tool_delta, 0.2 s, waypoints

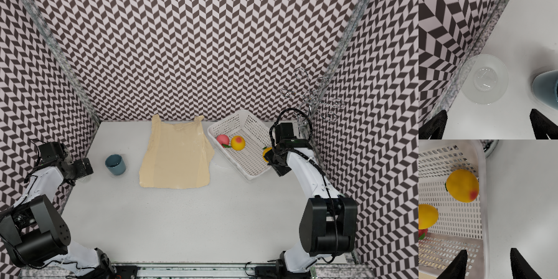R 258 748 478, 7 93 36, 55 27 -79, 51. L -547 774 461, -25 84 48, 88 0 47, 95. Camera 892, -1 78 63, 100 1 0

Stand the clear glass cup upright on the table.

R509490537502502498494 L507494531501503499500
